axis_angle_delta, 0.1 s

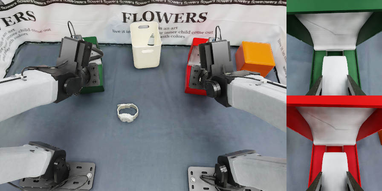R 313 -190 70, 67 -8 -74, -10 -99 3, 39. L 307 194 73, 67 13 -73, 16 -99 -3, 39. Camera -84 -15 607, 50 3 -86, 4 -100 -1

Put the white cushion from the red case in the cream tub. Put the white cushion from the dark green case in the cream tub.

right position: -0.1 0.2 5.3; rotation: 0.06 -0.99 0.15 3.6; gripper: 3.3
left position: -0.2 -0.3 5.4; rotation: 0.00 -0.98 -0.22 3.1; gripper: 3.4
